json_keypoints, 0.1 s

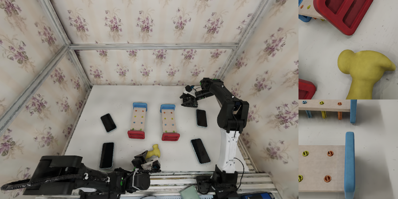R 458 -183 144, 3 85 -53, 100 -3 1, 60. L 126 49 67, 75 -49 -44, -65 -48 -59, 61. Camera -56 57 793, 63 -2 -77, -2 -100 1
{"right": {"points": [455.2, -285.3, 207.9, 418.4, -182.4, 144.1, 498.5, -184.6, 144.6]}, "left": {"points": [35.1, 107.5, 119.6, 99.2, 29.6, 43.0, 151.9, 68.0, 90.6]}}

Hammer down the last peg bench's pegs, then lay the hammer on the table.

{"right": {"points": [454.9, -285.4, 207.4, 418.0, -182.4, 143.8, 498.4, -184.7, 144.3]}, "left": {"points": [16.4, 121.4, 155.1, 82.6, 49.5, 74.2, 135.0, 88.6, 124.1]}}
